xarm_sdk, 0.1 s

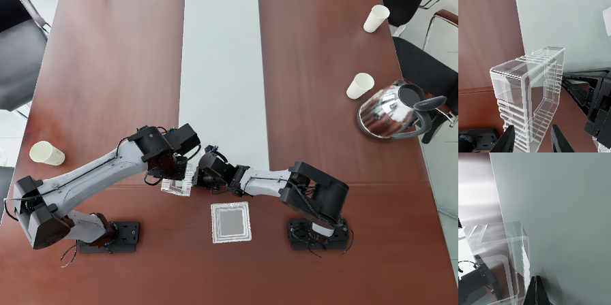R 174 75 12, 8 72 -69, -8 -69 -72, 1. L 176 124 120, -2 4 -100, -13 -99 -4, 37. Camera 4 -40 874, 30 -2 -95, -1 -100 1
right.set_servo_cartesian([173.9, 74.9, 11.6, -133.9, 0.4, -6.4])
right.set_gripper_position(8)
left.set_servo_cartesian([176.1, 123.9, 120.1, -177.7, 1.6, -7.2])
left.set_gripper_position(332)

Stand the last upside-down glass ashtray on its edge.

right.set_servo_cartesian([173.4, 62.2, 12.5, -133.4, 0.8, -6.4])
right.set_gripper_position(9)
left.set_servo_cartesian([175.6, 99.5, 122.1, -181.8, 1.1, -6.8])
left.set_gripper_position(324)
